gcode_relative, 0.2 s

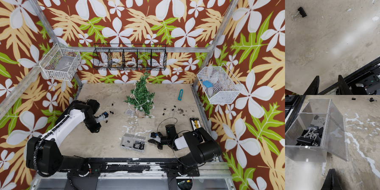R 175 -106 16, 12 87 -48, 99 -15 -1, 0. L 220 258 114, -1 1 -100, -72 -70 0, 28. Camera -116 -51 891, 64 0 -77, 0 -100 0

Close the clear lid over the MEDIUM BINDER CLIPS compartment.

T1 G91 G1 X0.2 Y0.4 Z0.4
T2 G91 G1 X-0.3 Y0.0 Z0.0 A0.0 B0.0 C0.0 S28.0
